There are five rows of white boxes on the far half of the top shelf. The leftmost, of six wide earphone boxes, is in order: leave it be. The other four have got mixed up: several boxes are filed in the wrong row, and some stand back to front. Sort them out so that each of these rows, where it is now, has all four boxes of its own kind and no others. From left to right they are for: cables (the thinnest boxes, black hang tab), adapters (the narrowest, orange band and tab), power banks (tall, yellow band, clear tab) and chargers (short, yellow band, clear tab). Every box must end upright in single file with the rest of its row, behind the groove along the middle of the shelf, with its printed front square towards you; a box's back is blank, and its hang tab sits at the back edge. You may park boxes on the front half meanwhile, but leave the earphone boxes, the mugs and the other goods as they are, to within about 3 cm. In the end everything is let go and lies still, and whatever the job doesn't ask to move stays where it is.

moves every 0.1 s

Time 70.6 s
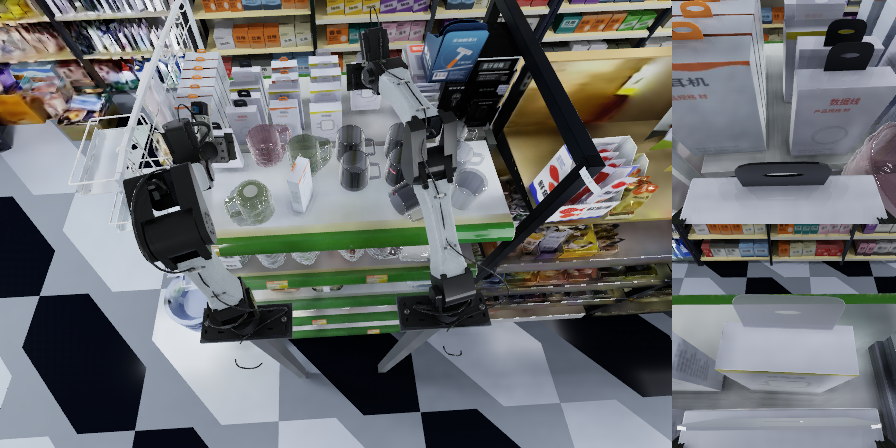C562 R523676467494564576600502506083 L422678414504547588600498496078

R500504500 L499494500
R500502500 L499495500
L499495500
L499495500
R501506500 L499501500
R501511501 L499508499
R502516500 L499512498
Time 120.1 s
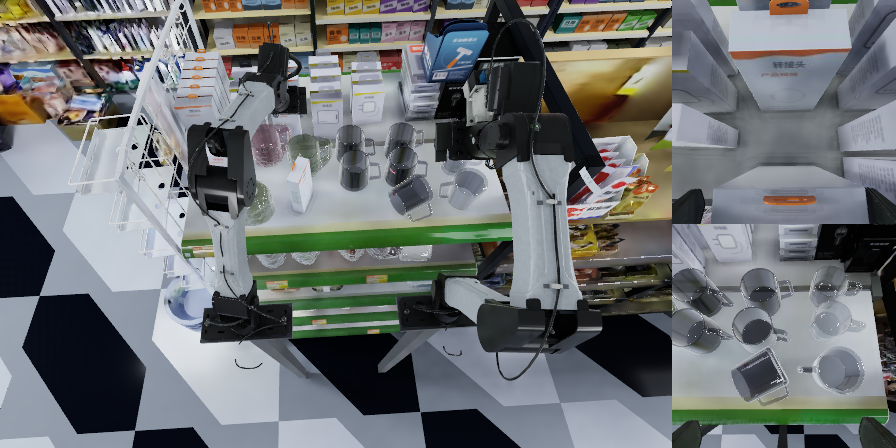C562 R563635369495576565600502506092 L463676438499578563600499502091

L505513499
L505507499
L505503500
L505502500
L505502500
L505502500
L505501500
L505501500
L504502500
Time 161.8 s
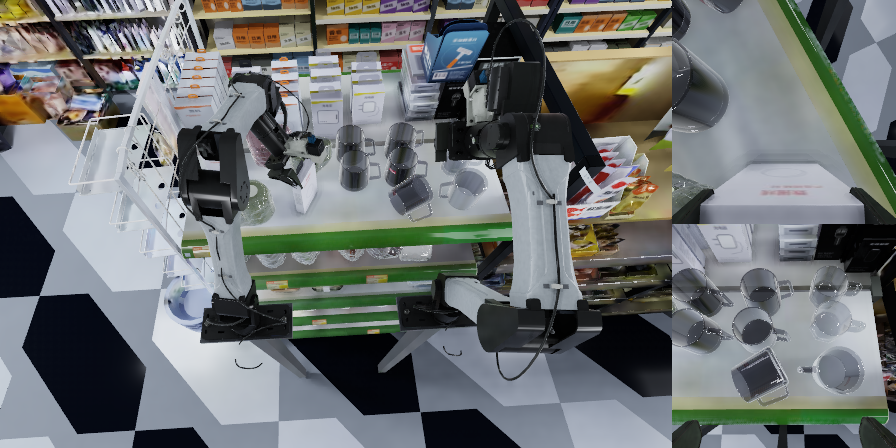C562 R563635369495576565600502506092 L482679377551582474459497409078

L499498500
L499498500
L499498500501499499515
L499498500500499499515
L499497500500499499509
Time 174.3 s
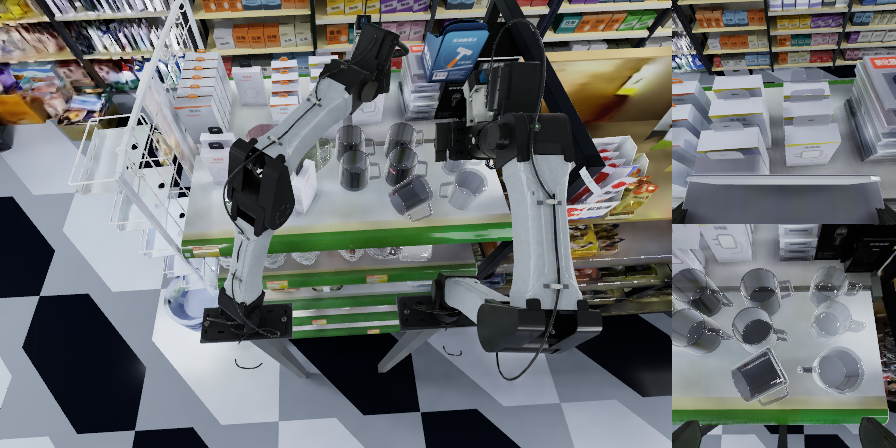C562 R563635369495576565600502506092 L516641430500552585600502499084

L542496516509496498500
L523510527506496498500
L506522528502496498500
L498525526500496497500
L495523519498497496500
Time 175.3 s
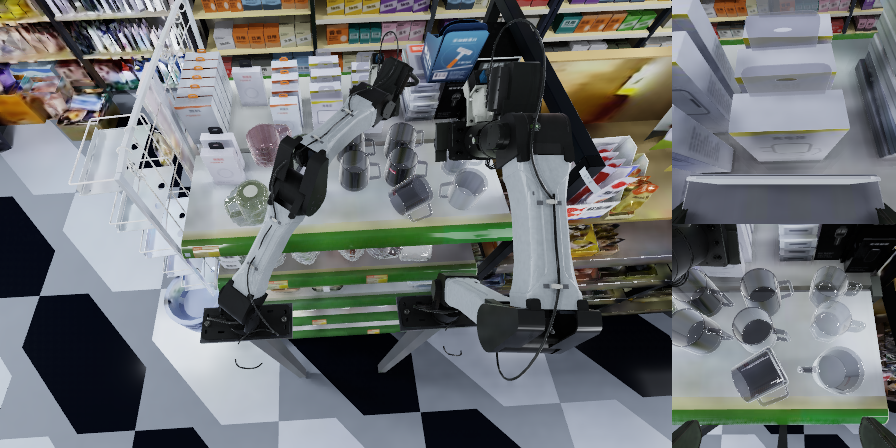C562 R563635369495576565600502506092 L523675442496564577600503502083

L504509507501500495500
L503507505502500496500
L502504502
hold
L501495500
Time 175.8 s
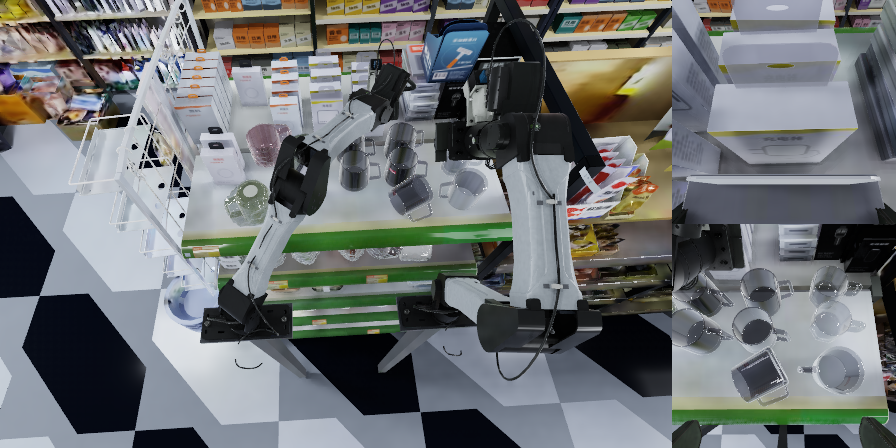C562 R563635369495576565600502506092 L524680443498564577600500502083

L500493500
L500493500
L500493500
L500491500
L500491500
L500491500
L500491500
L500491500
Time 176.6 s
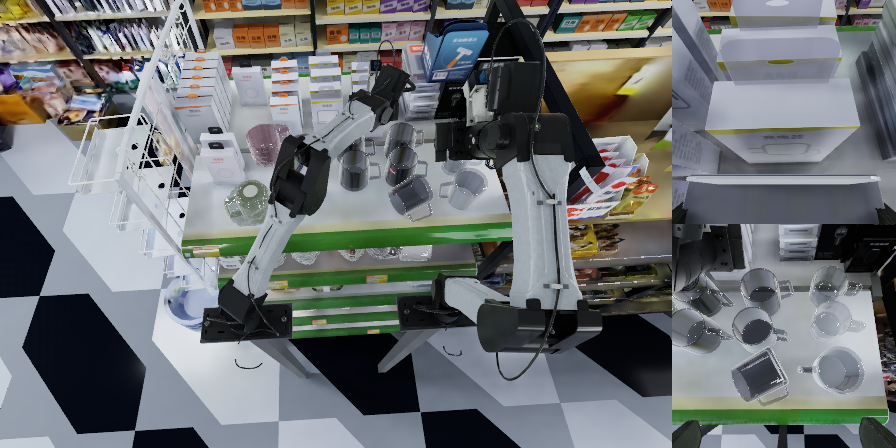C562 R563635369495576565600502506092 L524680443498564577600500502083

L500491500
L500491500
L500490500
L500489500
L500490500
L500490500
L500490500
L500490500
L500490500
L500490500
L500490500
L500490500
L500490500
L500491500
L500497501500500500500
L500503501498500500500
L500503501497500499500
L501502503
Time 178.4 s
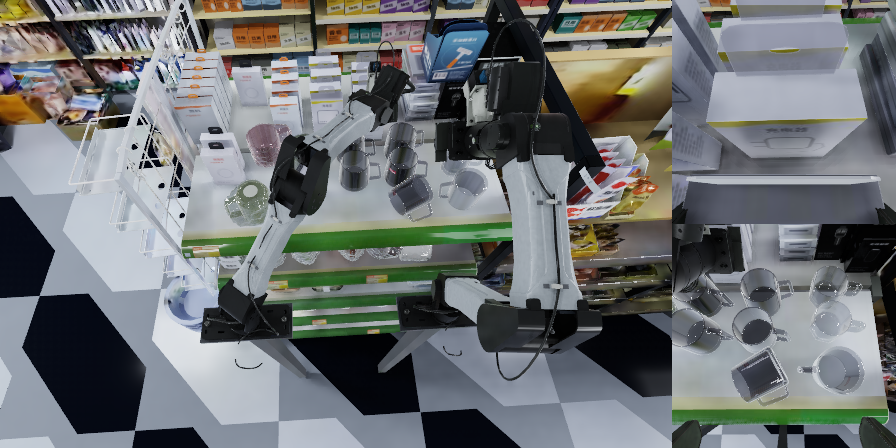C562 R563635369495576565600502506092 L523682443498566575600501502083

L502501505499500498500
L503501505
L503500504
L503500504
L502501504500500499514
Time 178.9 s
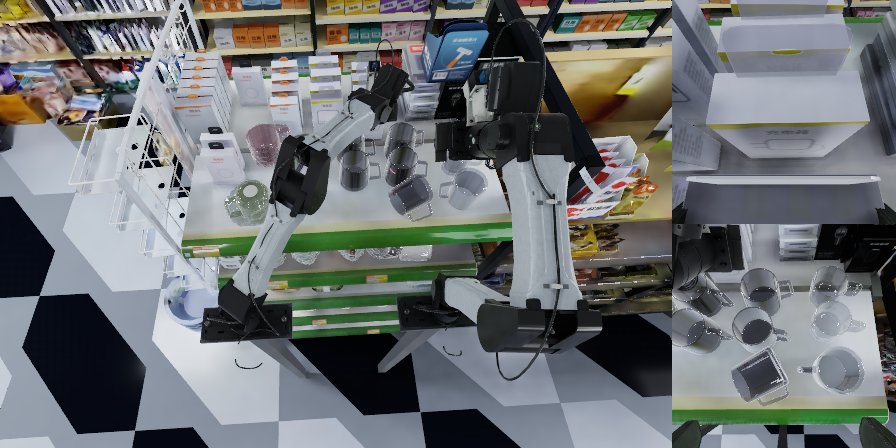C562 R563635369495576565600502506092 L523682443498566575600500502083

L503500504500500499509
L502501503500500500506
L503502503
L502504502
L502504502
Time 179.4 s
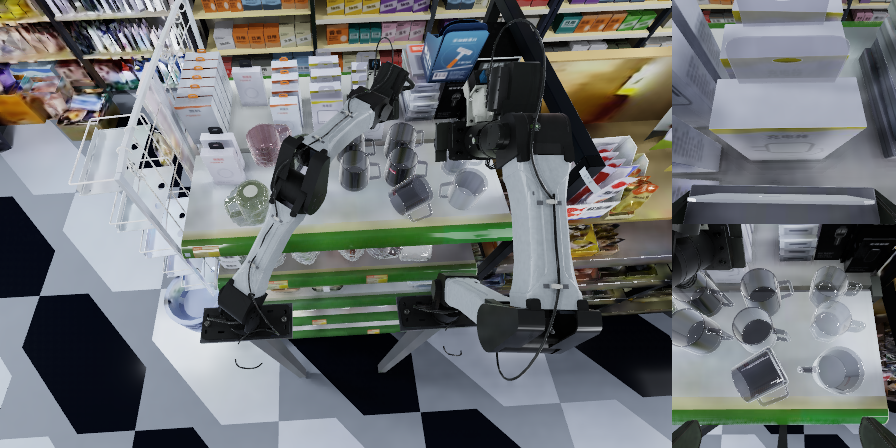C562 R563635369495576565600502506092 L523681443498566575600499503091

L503495502501500500500
L504485501503500500500
L505474502506500500500
L504465501508500501500
L503452501511500500500
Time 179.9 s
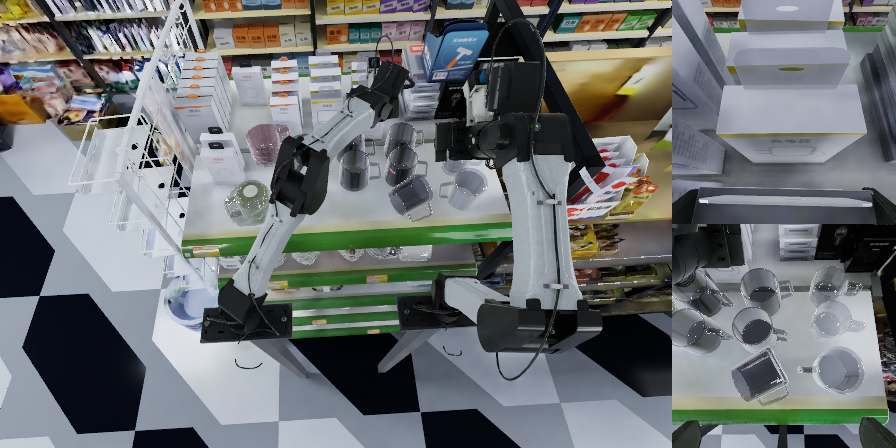C562 R563635369495576565600502506092 L523679444497565576600500504091

L502439501513501500500
L499425498516501500500
L497414495517501500500
L480418486515501501500
L465430480511501502500
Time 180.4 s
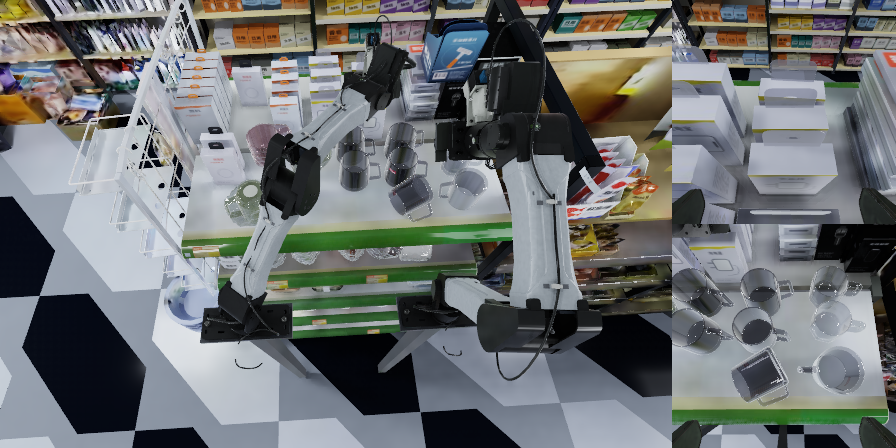C562 R563635369495576565600502506092 L520658444498551586600497503091

L450455473504502504500
L438472473499501503500
L433486472495502502500
L437490472495503501500
L443490471495505500500
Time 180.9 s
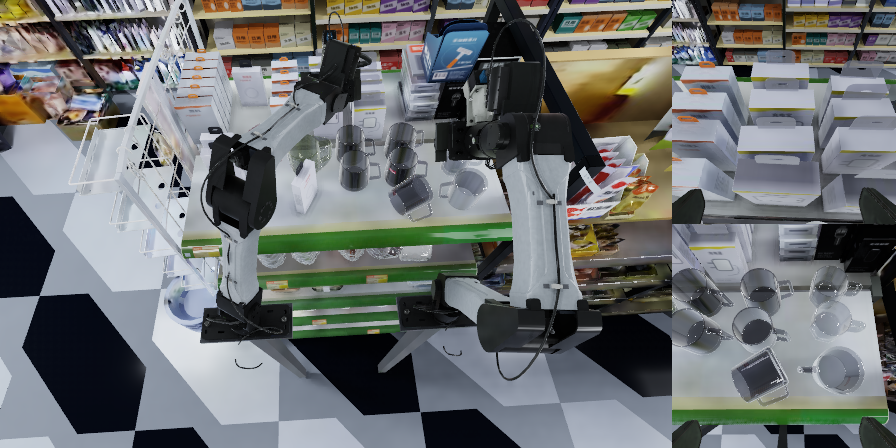C562 R563635369495576565600502506092 L493651433495554584600500506091

L446488470495506500500
L446488470495506500500
L446490470495507500500
L447493470495507500500
L448496470494507500500
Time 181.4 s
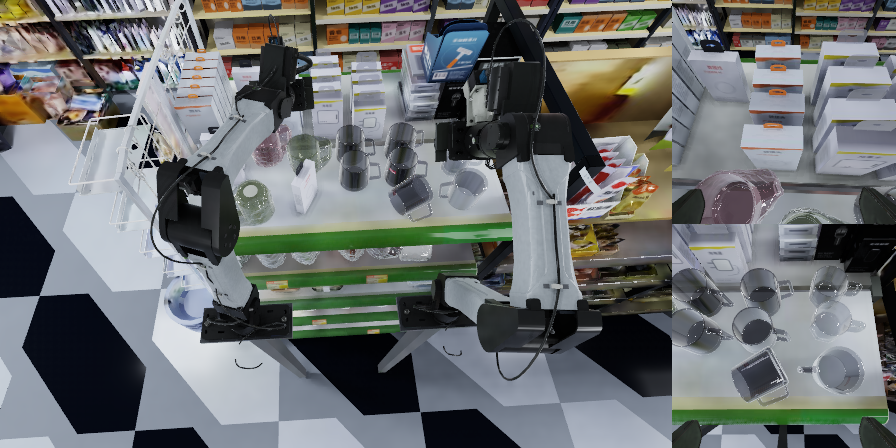C562 R563635369495576565600502506092 L466650422495560580600499507091

L450496470494508500500
L451496471494508500500
L452496471495508500500
L453495471495509500500
L454497471495509500500
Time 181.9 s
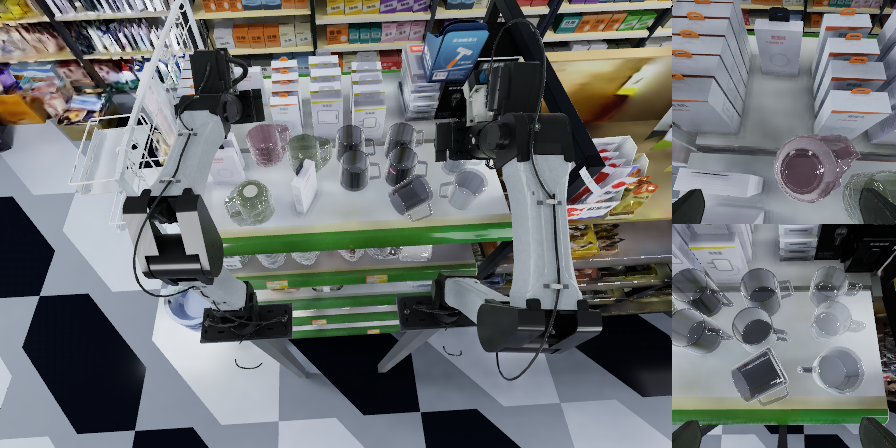C562 R563635369495576565600502506092 L439650410495567574600499508091

L455498472495510500500
L465512476496510500500
L473524481498510500500
L489536487499510500500
L498540492500509500500
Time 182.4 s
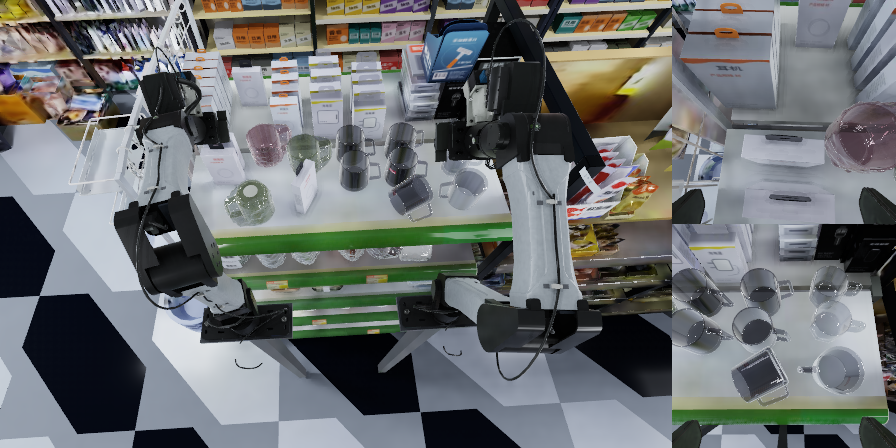C562 R563635369495576565600502506092 L423658402496571570600499507091

L505533494500508500500
L505526495500506499500
L505513497500505500500
L505505498500504499500
L505500499501504500500
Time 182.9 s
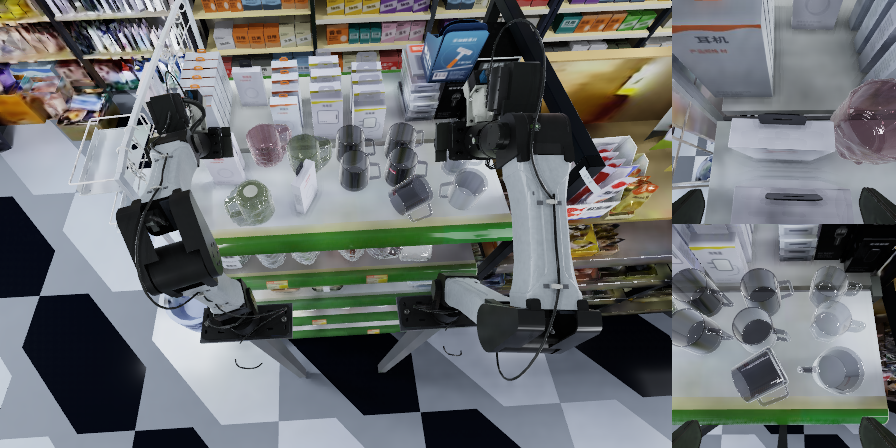C562 R563635369495576565600502506092 L423668400499571570600499503091

L505500499501504500500
L504500499500503500500
L505499499500503499500
L504499499500503499500
L504499499500503499500
L504499499500503500500
L504498499500503500500
L504498499500503500500
L504498499500503500500
L504499499500503500500
L504498499500503500500
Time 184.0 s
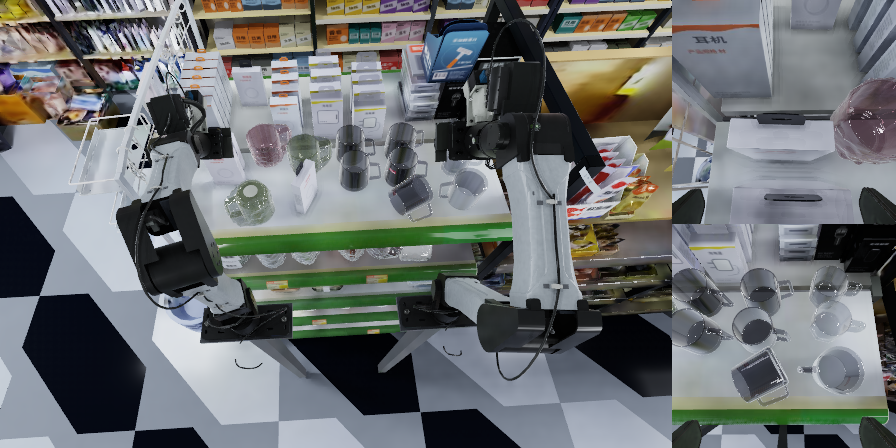C562 R563635369495576565600502506092 L423669400499571570600499502091

L504498499
L504498499
L504498500
L504498500
L503498500
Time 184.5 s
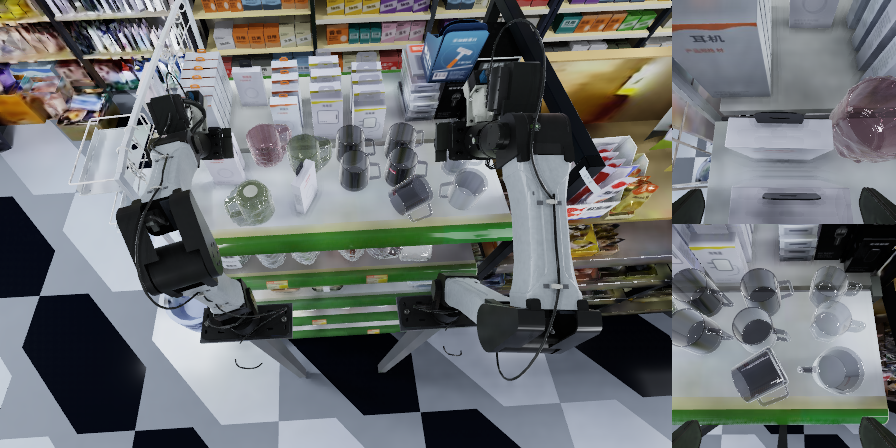C562 R563635369495576565600502506092 L423669400500571570600499501091

L503498500
L503498500
L503498500
L503498500
L503498500
L502498500
L502498500
L501497500
L501498500
L501497500
L501505500
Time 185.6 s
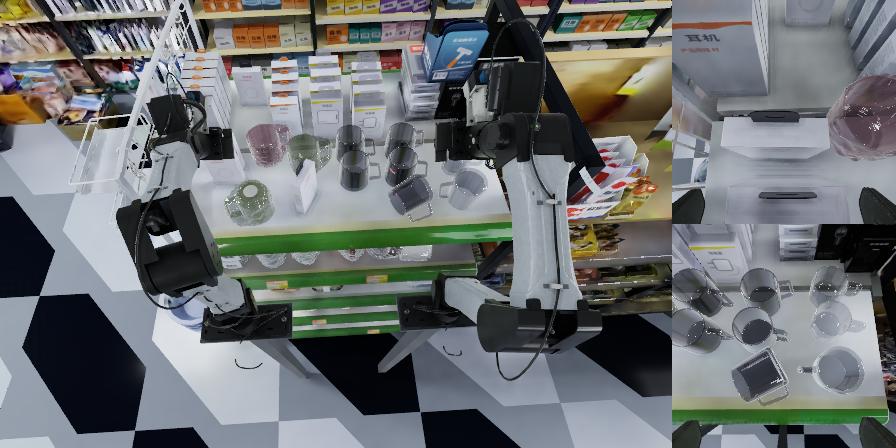C562 R563635369495576565600502506092 L424669400501572570600498500091

L501514500
L501520499
L502523498499501499500
L501523499
L501525500
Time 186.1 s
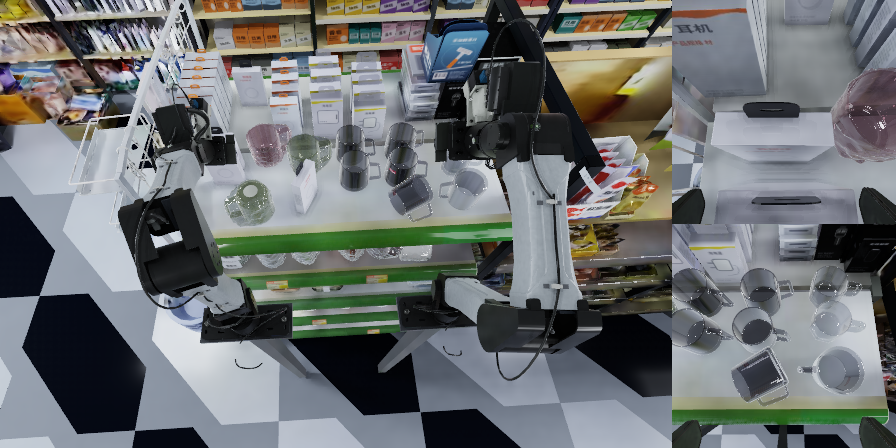C562 R563635369495576565600502506092 L424673400501569572600499499091

L500527499
L500530498497500499500
L500524498497500499500
L500518498497500499500
L499513500
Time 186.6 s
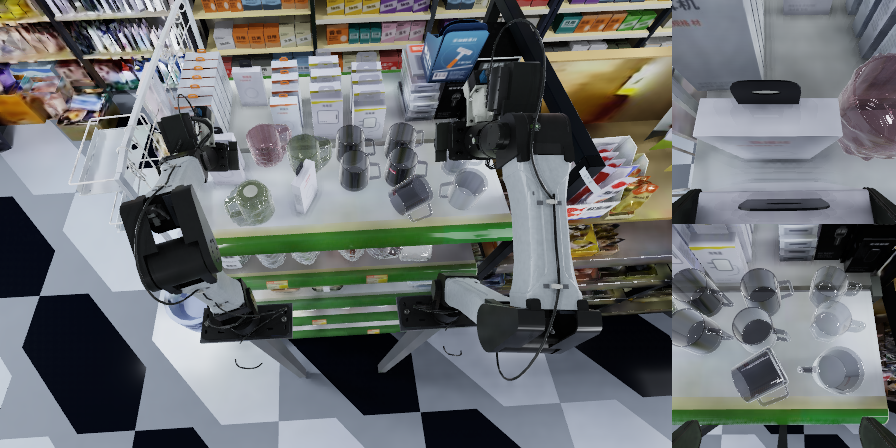C562 R563635369495576565600502506092 L424678400501570572600499499091

L499512500
L499512500
L499512499497500499500
L499512499
L499512499
L499512499
L499512499
L499510499
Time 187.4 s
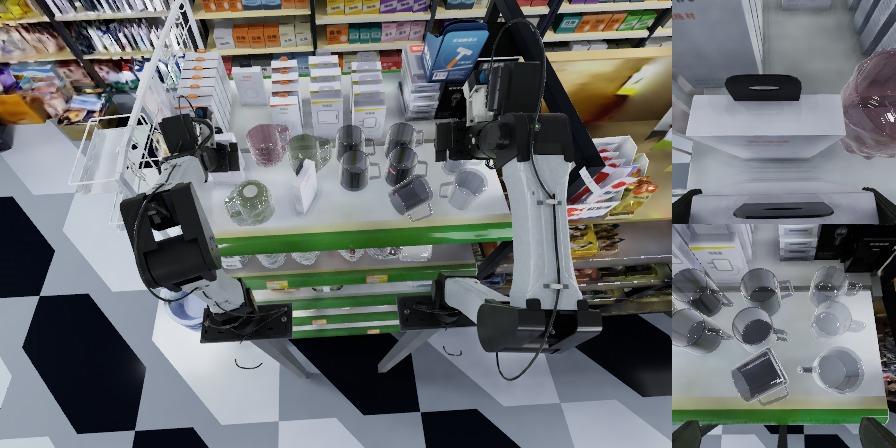C562 R563635369495576565600502506092 L424680400502571571600498499091

L499506500
L499502500
hold
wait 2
L500500500500500500494
L500500501500500500494
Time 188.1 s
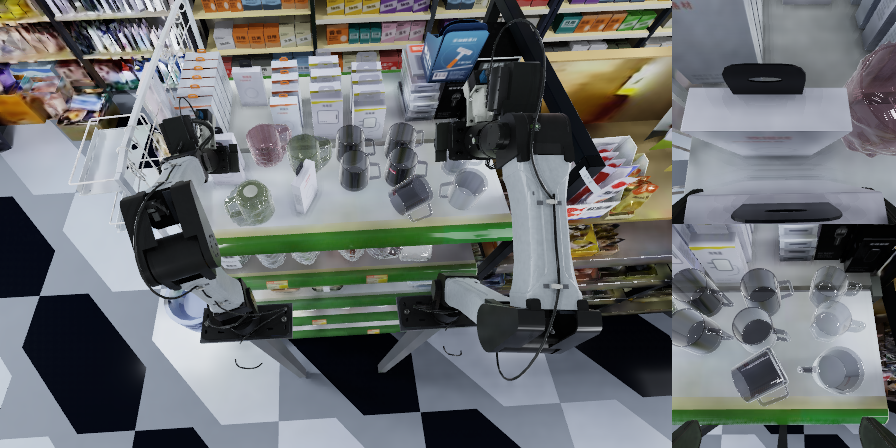C562 R563635369495576565600502506092 L424681400502571570600498499088

L500500500500500500488
L500500500500500500488
L500500500500500500488
L500500500500500500488
L500500501500500500494
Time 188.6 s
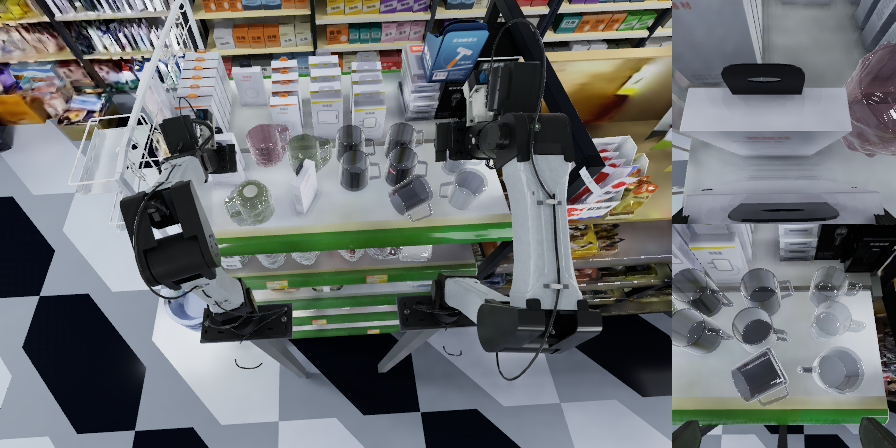C562 R563635369495576565600502506092 L424681400502571570600498499078

L500500500500500500494
L500493500500500500494
L500488500500500500504
L500476500
L499465501
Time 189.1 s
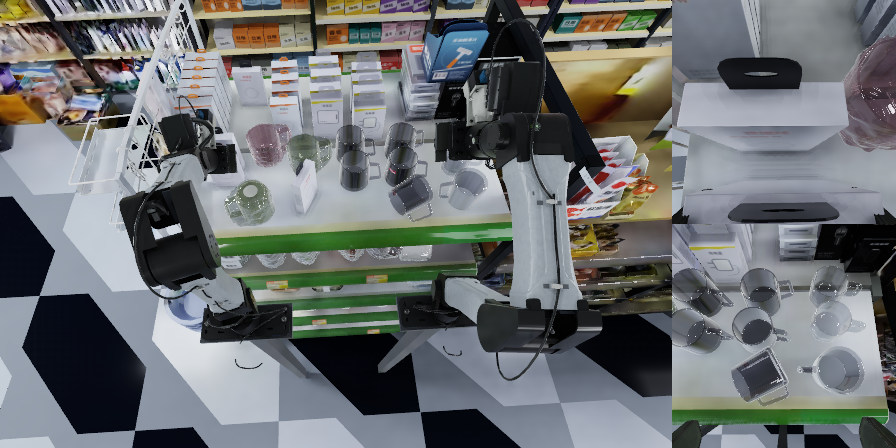C562 R563635369495576565600502506092 L425681398503574567600497498078

L499450504503499501500
L497435508507499502500
L496419511510499503500
L496413511511499503500
L497411509511499503500
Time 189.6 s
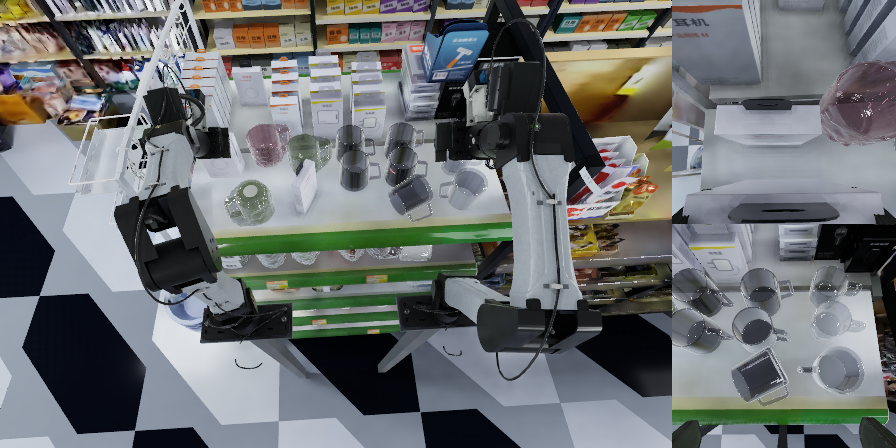C562 R563635369495576565600502506092 L425666398505577564600495498078

L498412508510499503500
L500413509509499503500
L503414513509499503500
L511436531508498502500
L518460546505497501500
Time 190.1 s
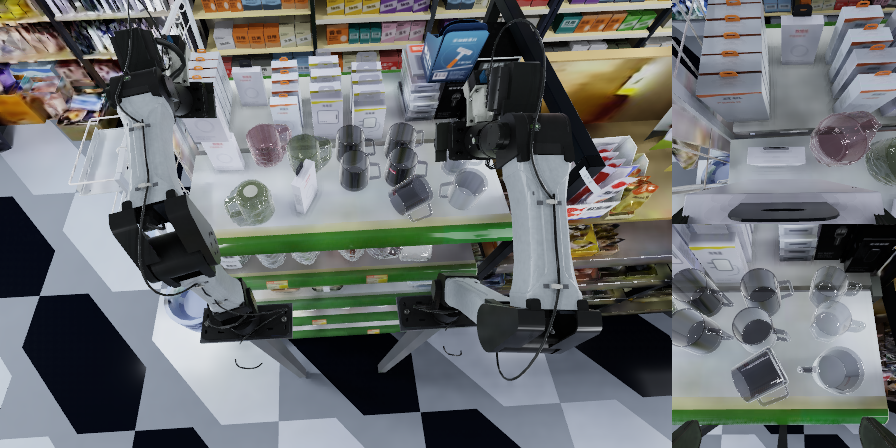C562 R563635369495576565600502506092 L426638404503572569600498498078

L526486555502496500500
L526497557501494500500
L521498558503493501500
L517496561505493501500
L509499560506493501500
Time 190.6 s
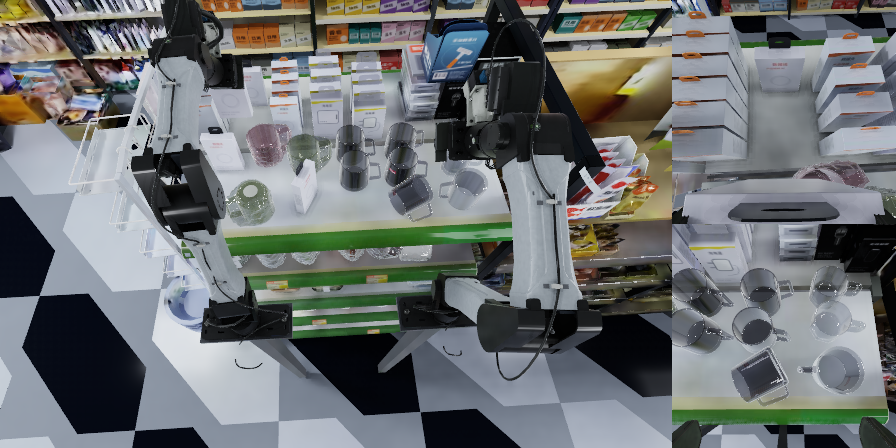C562 R563635369495576565600502506092 L435643426503574567600497498078

L504503559506494501500
L501510552506495501500
L501515547506496501500
L503519538505497501500
L504522534504498501500
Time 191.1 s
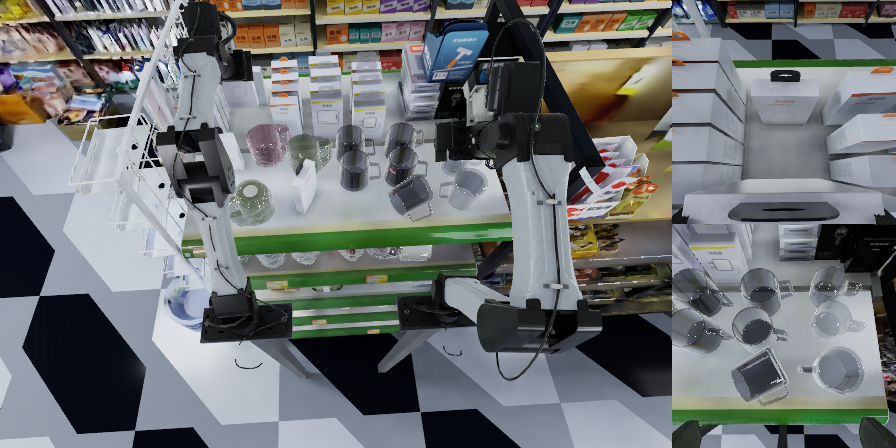C562 R563635369495576565600502506092 L434655447500572569600498502078

L505522530504499501500
L504521529504499500500
L505520527504499500500
L505518527504499500500
L506516524503499500500
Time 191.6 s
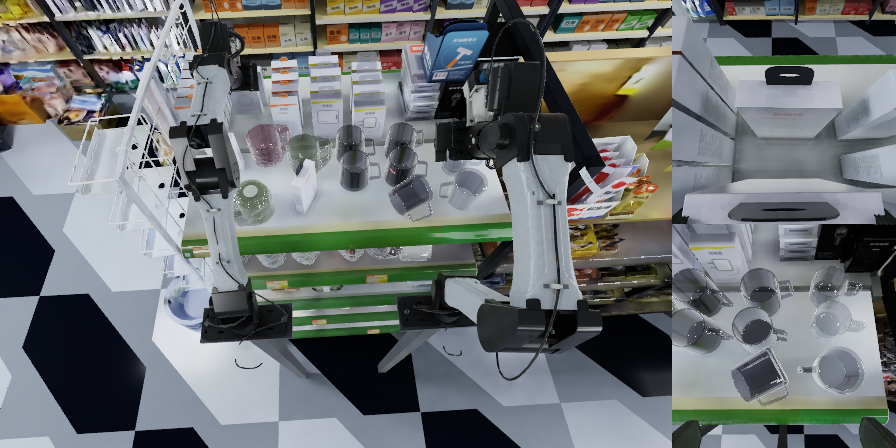C562 R563635369495576565600502506092 L433671457500572569600498502078

L506515522503499500500
L507509518503499501500
L507505515503499501500
L507495511504499501500
L507488509505499501500
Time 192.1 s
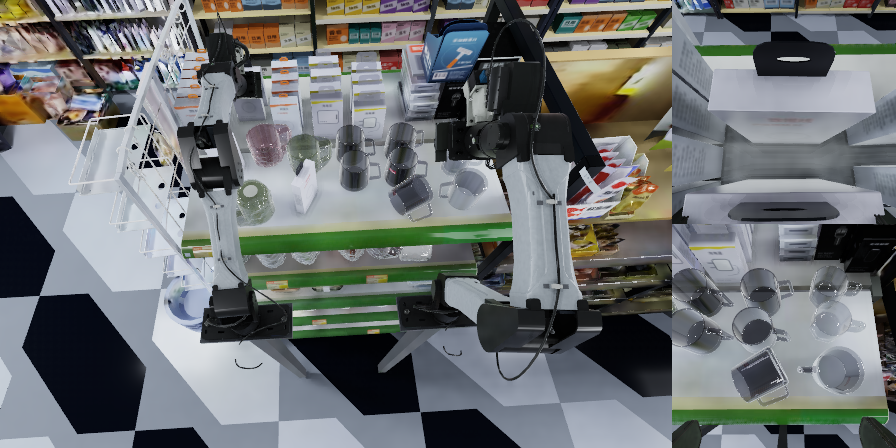C562 R563635369495576565600502506092 L433681461500574567600498502078

L507486508505498501500
L507487506504498500500
L507488505503499500500
L507489505503499500500
L507489505503499501500
L507489505503499501500
L507489505503499501500
L506489505503499500500
L507489505503499500500
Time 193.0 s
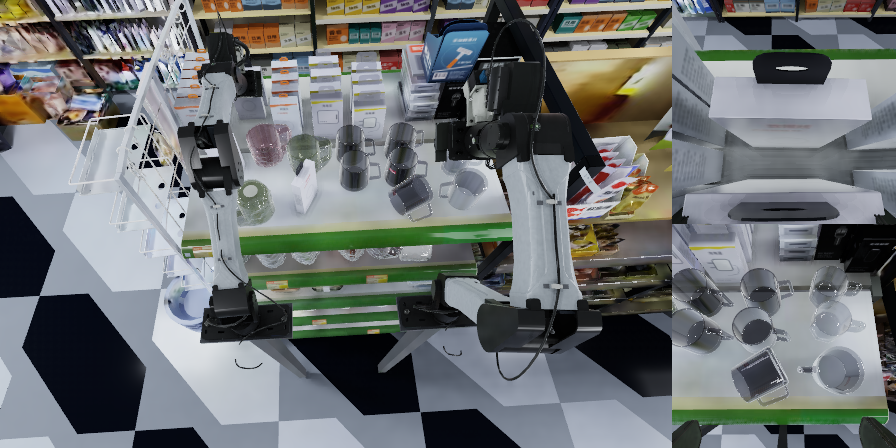C562 R563635369495576565600502506092 L433681462500573569600498502078

L506489505503499500500
L504489505503499501500
L504489505503499501500
L504489505503499501500
L504489505503499500500
L504489505503499500500
L504489505503499500500
L504489505503499500500
L504489505503499500500
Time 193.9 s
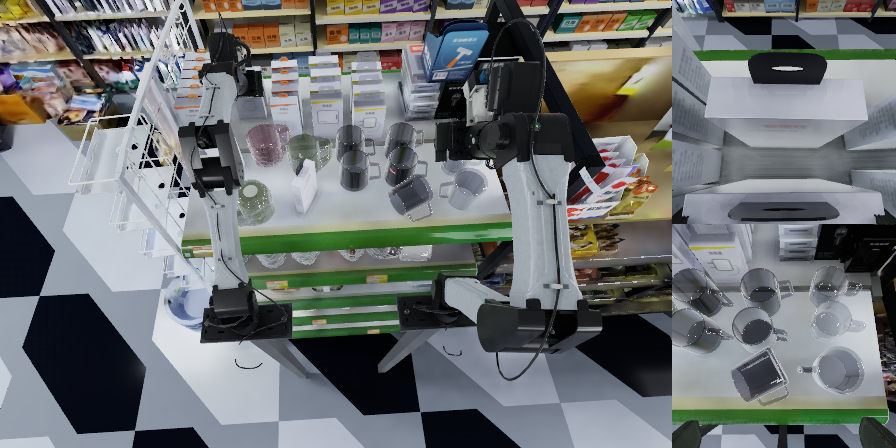C562 R563635369495576565600502506092 L433680462500573569600498503078

L504489505503499501500
L503491503
L502496502
L500498501
L499497501
L499498501
L500503500
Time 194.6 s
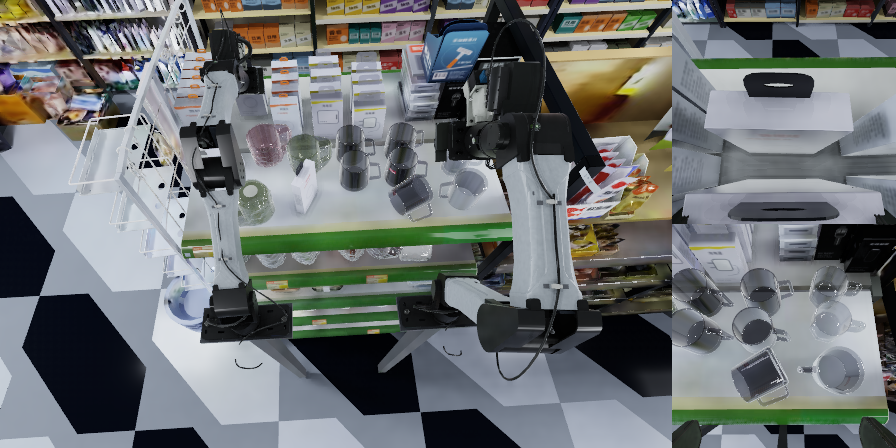C562 R563635369495576565600502506092 L434678463499571570600499503078

L499508500
L499512498
L500517494497500500500
L498512494
L497507495
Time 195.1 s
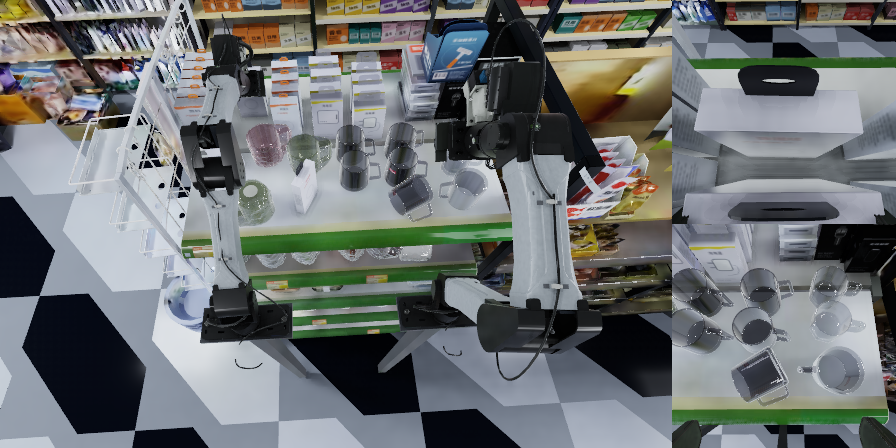C562 R563635369495576565600502506092 L434681464499570571600499503078

L497504495
L497503495
L498503495498499500515
L498503495498500500515
L497503495499499500509
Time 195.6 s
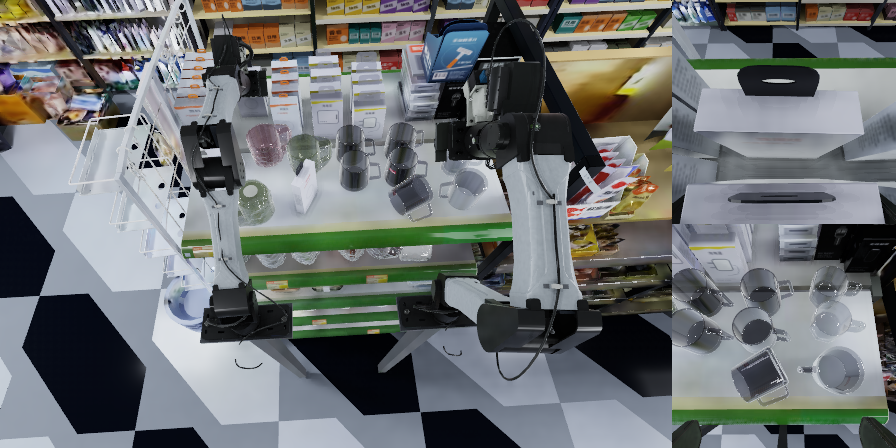C562 R563635369495576565600502506092 L434681464499570571600499503091

L497503495
L498504494
L497502494
L497491494
L497480495501500500500
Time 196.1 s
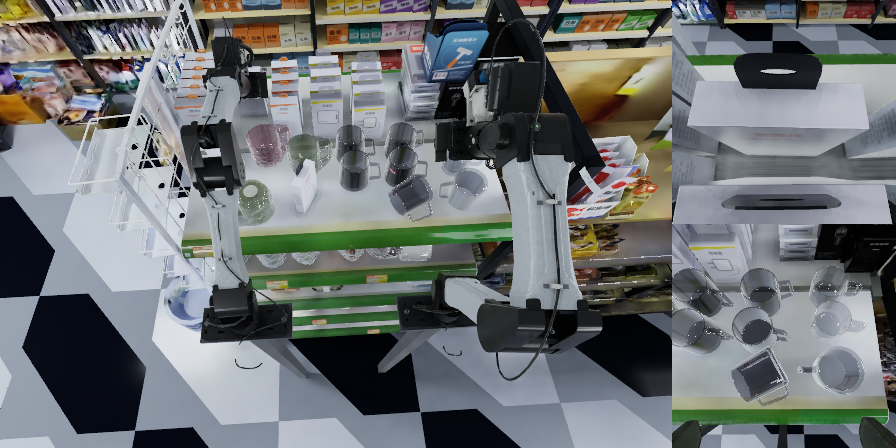C562 R563635369495576565600502506092 L434683464499571570600499503091

L497467496503500500500
L497452499507500500500
L498440500510499500500
L498433499511499500500
L497422495514499501500
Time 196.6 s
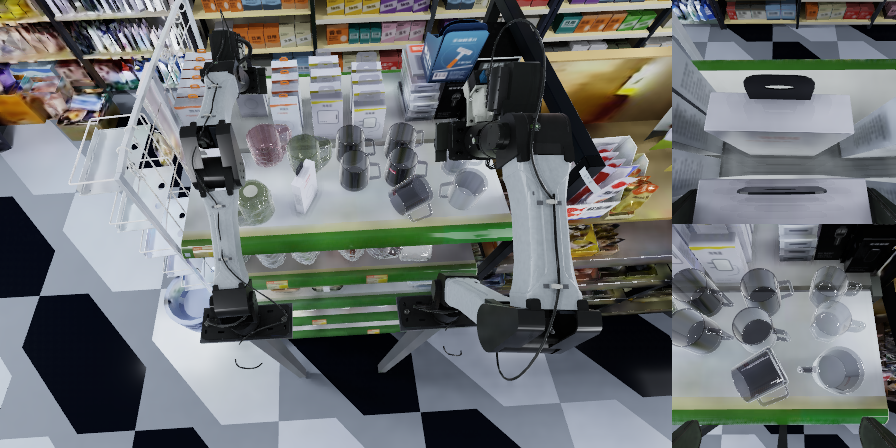C562 R563635369495576565600502506092 L434679464499571571600498503091

L496411492517500501500
L492410476514500501500
L489422460507501500500
L483450443497501500500
L477473433490502500500
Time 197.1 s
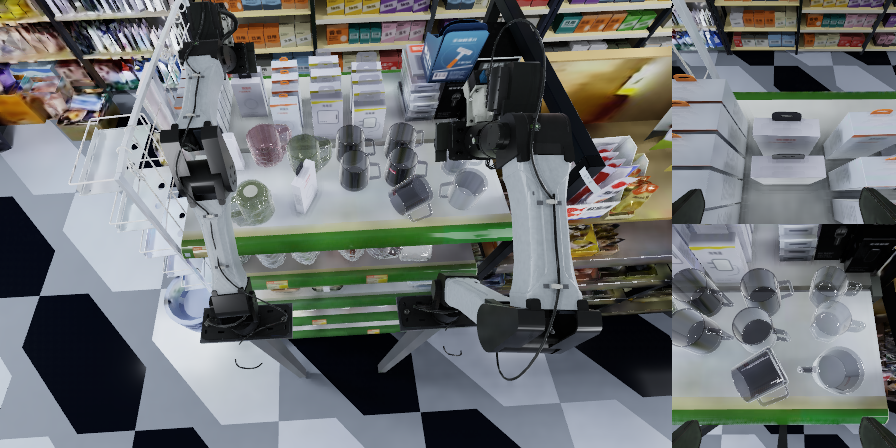C562 R563635369495576565600502506092 L432652453499564577600499503091

L476488428486503500500
L478492429485504500500
L481491430486505500500
L483490431487505501500
L486504439490505501500
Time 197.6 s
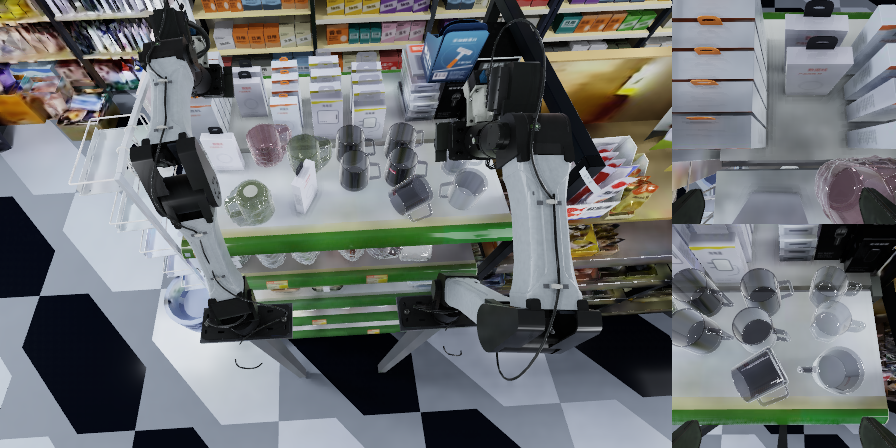C562 R563635369495576565600502506092 L424653427500580559600497503091

L489518448493505501500
L493532463495504500500
L497540475497503500500
L499534483
L500526483
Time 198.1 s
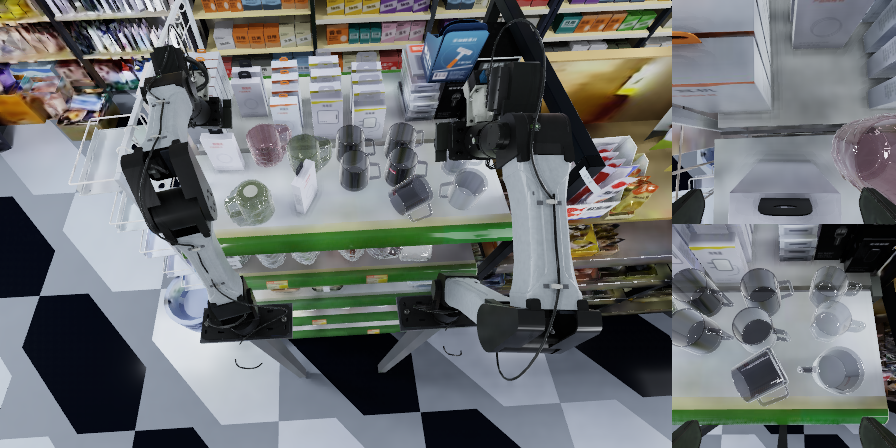C562 R563635369495576565600502506092 L422669415501585553600498500091

L499508486
L499496488
L499490490503502500500
L499489491503502500500
L499491490
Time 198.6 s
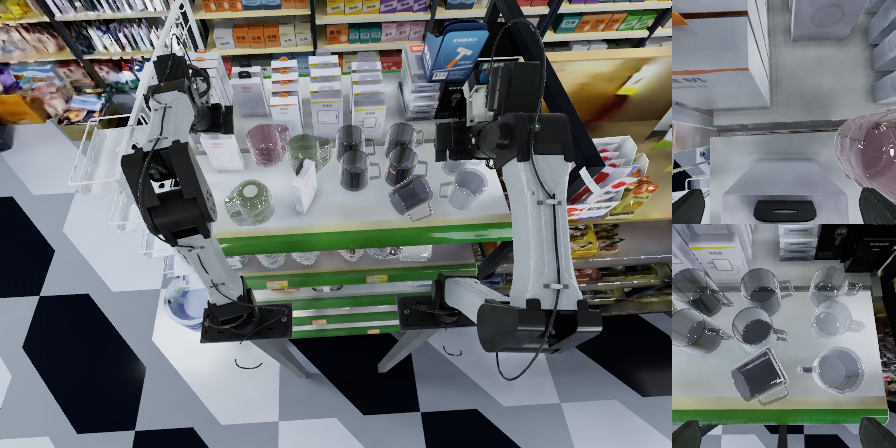C562 R563635369495576565600502506092 L422671414502585553600498499091

L499493490
L499492490
L499493490
L499492490
L499493490
L499492490
L499492490
L499492490
L499492490
L499492490
L499492490
L499492490
L499493493
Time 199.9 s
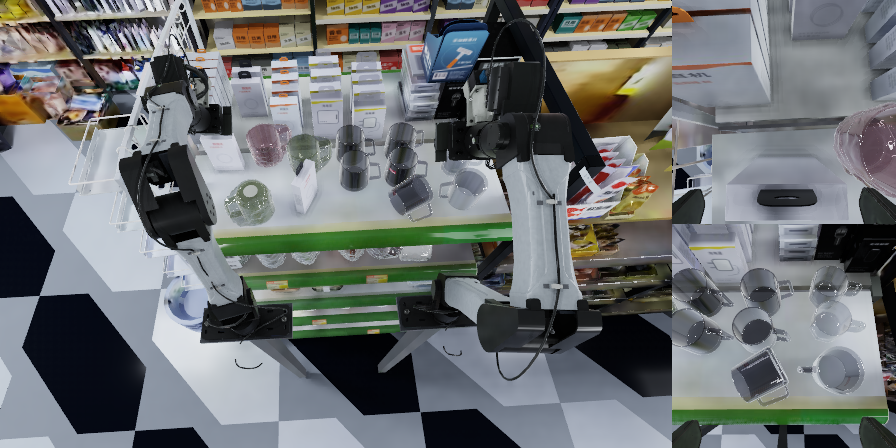C562 R563635369495576565600502506092 L421669413502584554600498499091

L500496496
L501501498
L501503498
L500503498
L500503498
L500503499
L500503499
L501509499
L502515499
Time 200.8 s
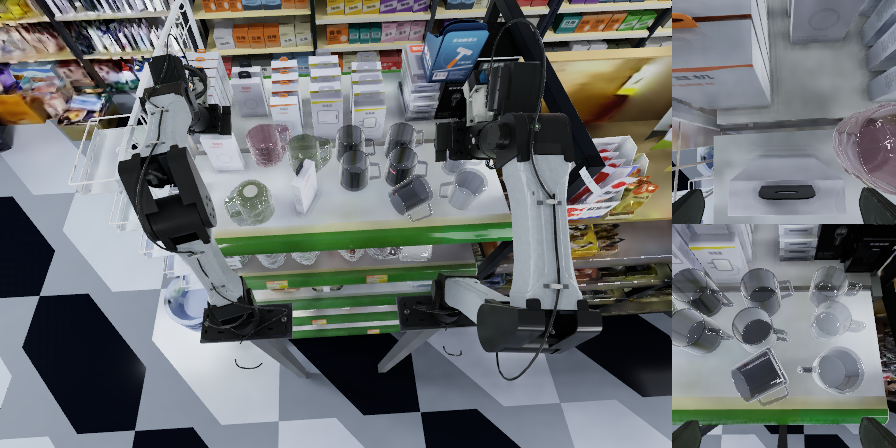C562 R563635369495576565600502506092 L421669413502584555600498498091

L503521498
L503522498
L503522498
L503522498
L503523498
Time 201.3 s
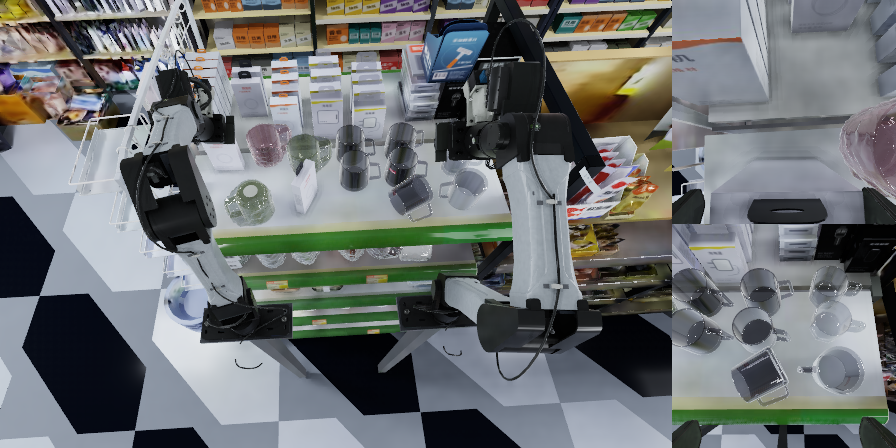C562 R563635369495576565600502506092 L421677412502583555600499498091

L503523498
L502518499
L502513499
L502510500
L502510500
L502510500
L502510499
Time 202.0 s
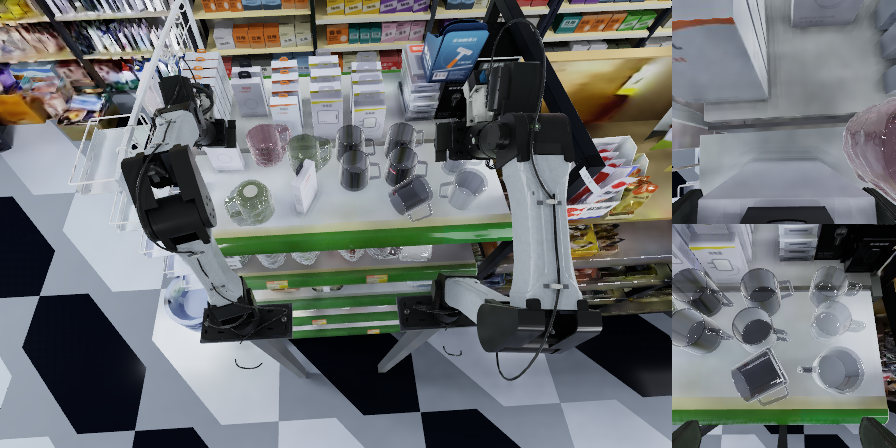C562 R563635369495576565600502506092 L421679412502583556600499498091

L502510499
L501509500
L501508500
L501507500
L501508500
L501507500
L501507500
L501507500
L501508500
L500507500
L500507500
L500507500
L500507500
L500507500
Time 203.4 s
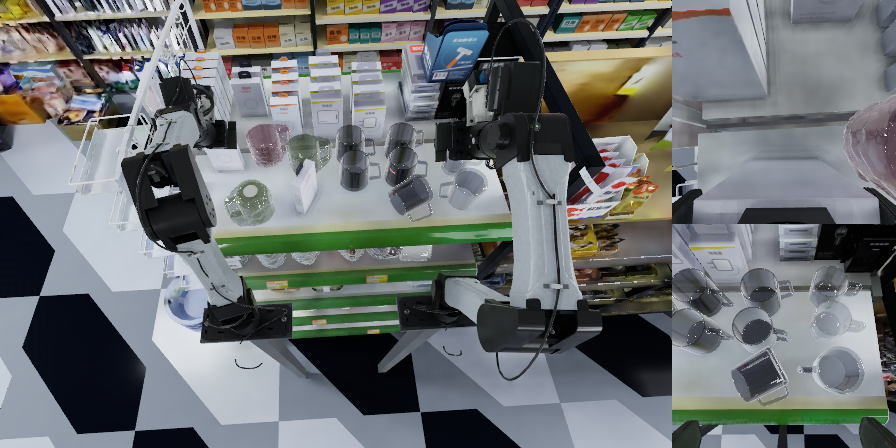C562 R563635369495576565600502506092 L422680412502583555600499498091

L500506500
L500503500
hold
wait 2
L500500500500499500494
L500500500500499500494
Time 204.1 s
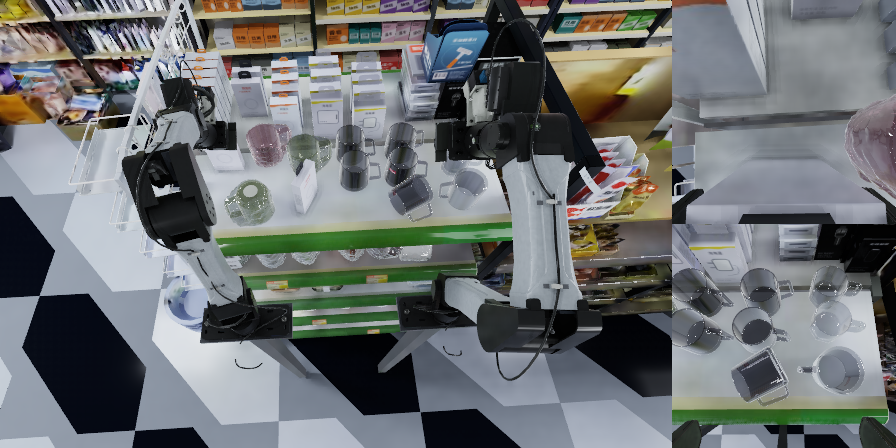C562 R563635369495576565600502506092 L422682412503584554600498499088

L500500500500499500488
L500500500500499500488
L500501500500500500488
L500501500500500500488
L500501500500500500488
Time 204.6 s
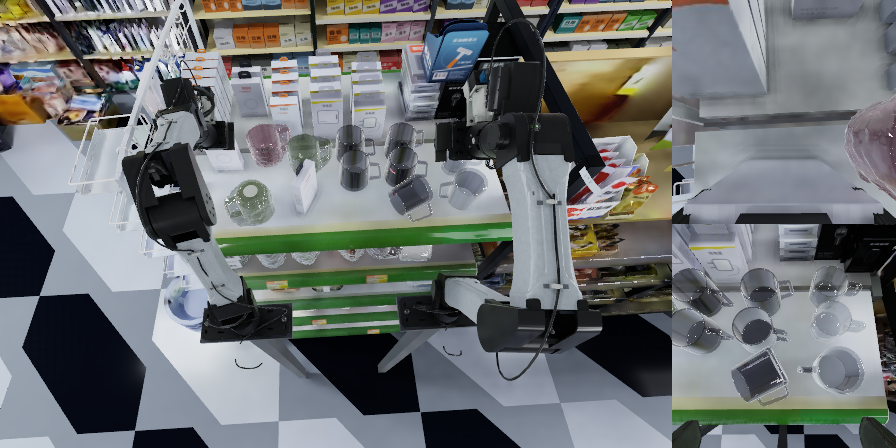C562 R563635369495576565600502506092 L422682412502584554600498499078

L500501500500500500494
L500501500500500500494
L500494500500500500494
L500487499500501500504
L500475500
